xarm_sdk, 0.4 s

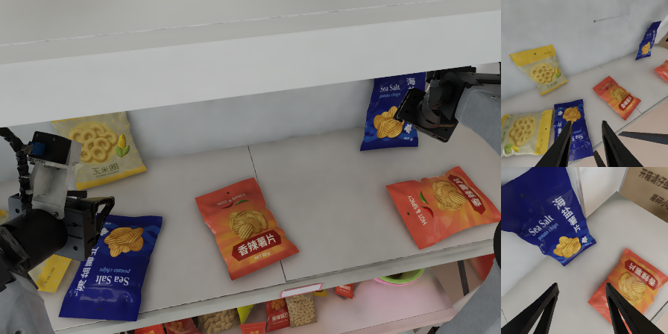R 453 -335 182, 57 -29 -77, -58 -81 -13, 65. L 233 265 278, 80 -29 -52, -33 -94 1, 41. Camera -63 69 682, 64 -5 -76, -8 -100 0
right.set_servo_cartesian([452.9, -334.7, 181.7, -170.2, -38.8, -41.8])
right.set_gripper_position(597)
left.set_servo_cartesian([232.5, 265.3, 277.8, 179.3, -58.4, -18.8])
left.set_gripper_position(371)

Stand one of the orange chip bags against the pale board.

right.set_servo_cartesian([411.8, -331.4, 160.0, -195.2, -33.7, -19.9])
right.set_gripper_position(550)
left.set_servo_cartesian([232.3, 265.2, 277.5, 179.2, -58.4, -18.8])
left.set_gripper_position(365)
